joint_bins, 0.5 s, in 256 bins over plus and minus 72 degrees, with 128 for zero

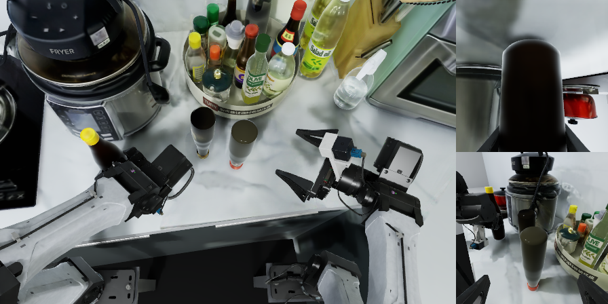R joints -24 56 33 -32 -81 -55, 234 -173 211, 50 86 -13, 87 -50 1, 94. L joints -43 80 42 -46 -51 97, 255 196 97, 59 52 -62, -68 73 -3, 56. Camera 2 -4 802, 37 -7 -93, -3 -100 6

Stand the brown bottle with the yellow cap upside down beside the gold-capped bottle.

128 128 128 128 128 128 255 152 111 137 121 186 117 104
